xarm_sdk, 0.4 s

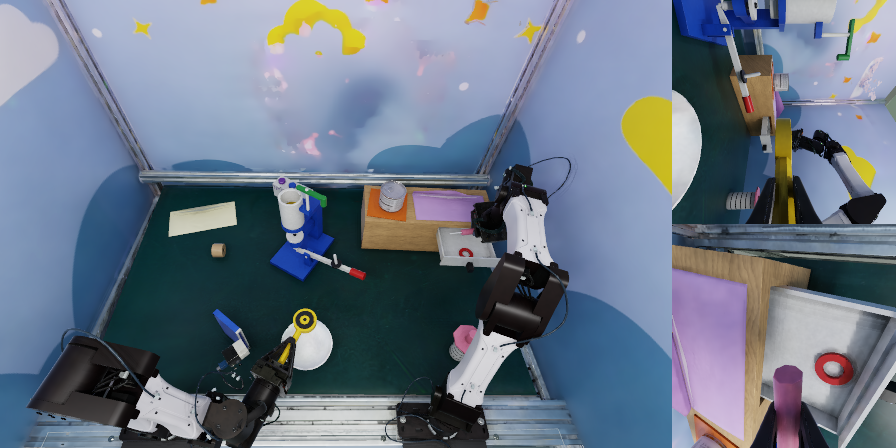R 428 -450 178, 40 0 -92, -91 -10 -40, 16. L 117 33 175, 90 -43 2, -2 1 100, 13. Camera -131 -47 880, 63 -2 -77, -1 -100 2
right.set_servo_cartesian([427.7, -449.5, 177.9, -156.6, -2.2, -84.5])
right.set_gripper_position(143)
left.set_servo_cartesian([117.4, 32.8, 175.4, 89.0, -0.1, 64.2])
left.set_gripper_position(114)

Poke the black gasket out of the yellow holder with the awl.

right.set_servo_cartesian([409.6, -402.2, 213.3, -142.6, -10.1, -71.8])
right.set_gripper_position(0)
left.set_servo_cartesian([117.4, 32.9, 175.6, 89.0, -28.6, 64.7])
left.set_gripper_position(0)
